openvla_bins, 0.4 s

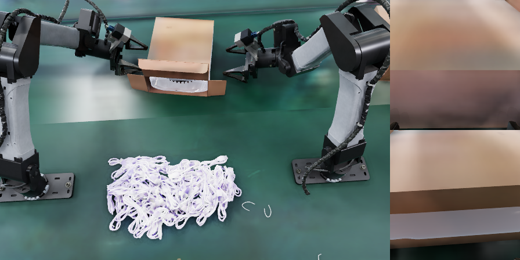R 104 -212 932, -94 1 34, 15 -90 42, 88. L -169 -228 953, 97 19 16, -10 89 -44, 85. Camera 809, -2 -43 -90

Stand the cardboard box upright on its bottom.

121 129 133 128 126 128 239 128 128 128 128 128 128 234
